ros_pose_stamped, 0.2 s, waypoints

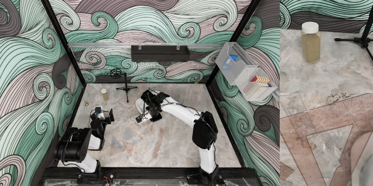R 317 -18 118, 15 8 -99, 89 43 17, 30. L 366 302 122, 99 4 -14, 5 -100 7, 94. Camera -121 54 884, 65 1 -76, 1 -100 0
right_pose: {position: {x: 0.3174, y: -0.0181, z: 0.1180}, orientation: {x: 0.529, y: 0.845, z: 0.075, w: 0.040}}
right_gripper: {position: 0.0298}
left_pose: {position: {x: 0.3660, y: 0.3018, z: 0.1220}, orientation: {x: 0.752, y: 0.040, z: 0.658, w: 0.009}}
left_gripper: {position: 0.0940}

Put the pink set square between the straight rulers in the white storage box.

right_pose: {position: {x: 0.3921, y: -0.0266, z: 0.1218}, orientation: {x: 0.510, y: 0.850, z: 0.112, w: 0.071}}
right_gripper: {position: 0.0274}
left_pose: {position: {x: 0.3660, y: 0.3018, z: 0.1221}, orientation: {x: 0.752, y: 0.040, z: 0.658, w: 0.009}}
